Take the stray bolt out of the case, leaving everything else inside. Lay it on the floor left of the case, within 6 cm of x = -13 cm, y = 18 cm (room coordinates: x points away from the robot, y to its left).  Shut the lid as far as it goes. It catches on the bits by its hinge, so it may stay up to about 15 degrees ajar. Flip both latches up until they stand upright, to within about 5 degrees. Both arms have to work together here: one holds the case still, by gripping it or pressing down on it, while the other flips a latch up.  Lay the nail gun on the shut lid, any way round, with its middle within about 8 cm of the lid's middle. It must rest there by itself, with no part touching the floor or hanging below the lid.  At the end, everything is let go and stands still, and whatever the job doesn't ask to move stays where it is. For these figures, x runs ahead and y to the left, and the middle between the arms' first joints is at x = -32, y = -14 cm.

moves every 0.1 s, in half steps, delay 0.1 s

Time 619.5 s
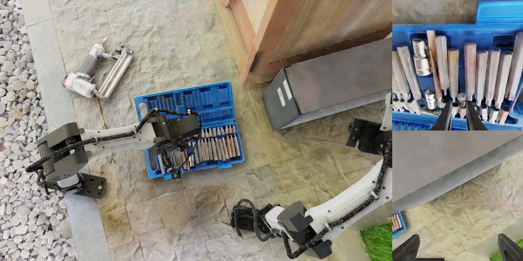C578 R607703297509587548598500481094 L482773298509600500402509481018

L494462499
L493476497
L496478499
L498484498
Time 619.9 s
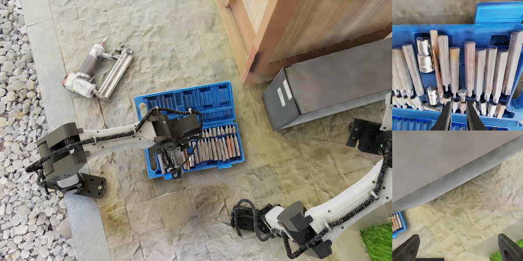C578 R607703297509587548598500481094 L482771298508600499402508481018

L498490498
L498494498
L498500498
L498504500
L500502500
hold
L504496501
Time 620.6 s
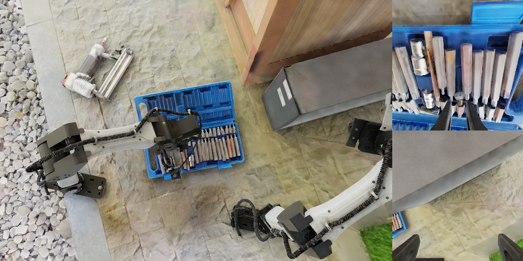C578 R607703297509587548598500481094 L481773297508600499402507481018

L502494502
L502494502
L502494500
L502494500
L500494500
L500494500
L500494500
L500494500
L500494500
L502494500
L502494500
L502494502
L502494502
L502494502
L502494500
L502494500
L502494500
L502494502
L502494502
L502494502
L502494500
L502494500
L502494500
L502500502
L502504502
L502508502
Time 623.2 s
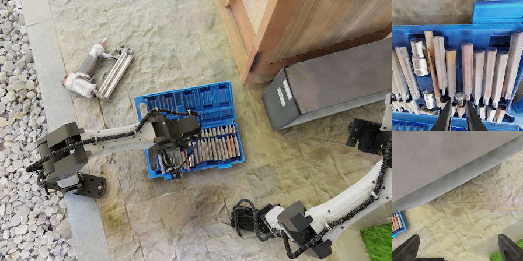C578 R607703297509587548598500481094 L482773297508600499402508481018

L500512500
L500510500
L500508500
L502506502
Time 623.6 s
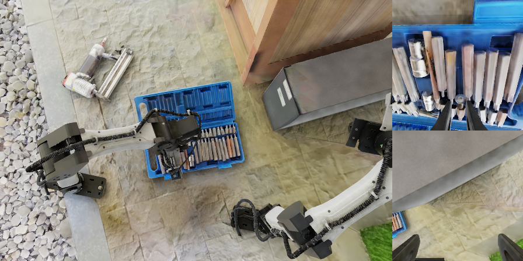C578 R607703297509587548598500481094 L482774297509600500402509481018

L502504500
L500504500
L500506500
L498506500
L500506498
L498506498
L498506498
L498506498
L498504498
L498504498
L498504500
L498504500
L498504500
L500504498
L500504498
L500504498
L498504500
L498504500
L498504500
L500504498
L500504498
L500504498
L496506501
L494510499
L496512499
